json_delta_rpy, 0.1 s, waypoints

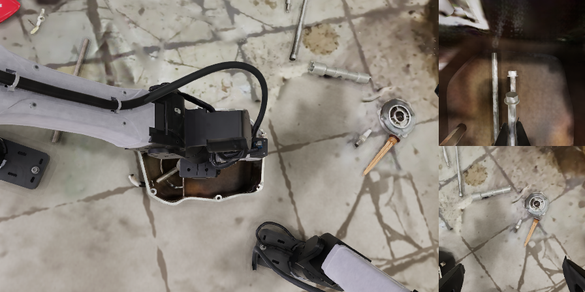R 274 -359 311, 45 -1 -89, -1 -100 0, 92. L 129 -70 44, 8 -41 -91, -96 -28 4, 6. Camera 2 0 698, 23 -11 -97, 31 -93 18

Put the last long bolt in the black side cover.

{"right": {"position": {"x": 0.1, "y": 0.1, "z": 0.2}, "rotation": {"roll": 0.0, "pitch": -0.1, "yaw": 0.1}}, "left": {"position": {"x": 9.3, "y": -6.2, "z": 5.5}, "rotation": {"roll": -1.7, "pitch": -2.8, "yaw": 2.1}, "grip": 0.00}}
